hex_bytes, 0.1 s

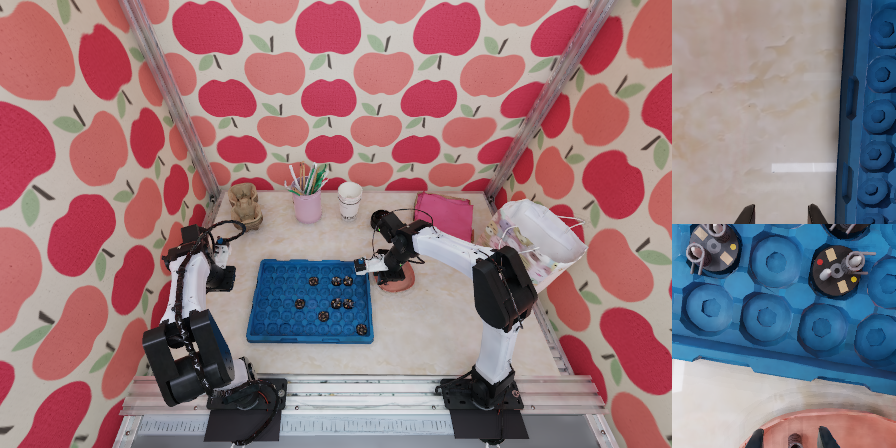R 139 814 440, -31 95 -4, -16 -1 99, 25. L -316 761 387, 0 97 24, 100 0 -2, 26. Camera 875, 0 78 63, 100 0 0

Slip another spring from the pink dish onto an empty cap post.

7BB80E81282D808795BD8800800800800800800B82
